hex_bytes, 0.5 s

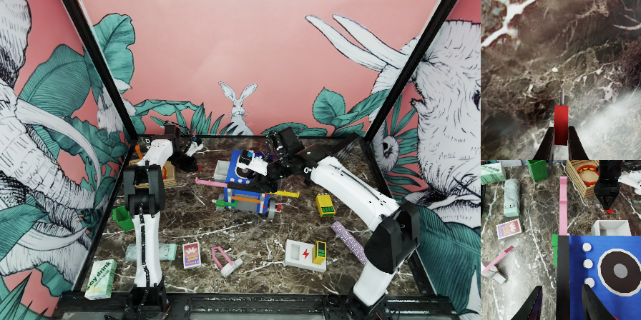R 34 656 444, -70 71 11, 16 1 99, 39. L -194 849 646, 38 90 23, 79 -19 -58, 13. Camera 888, 0 77 63, 100 -1 0

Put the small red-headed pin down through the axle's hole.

80080080080080080093975291D77874D6B33DCFFF
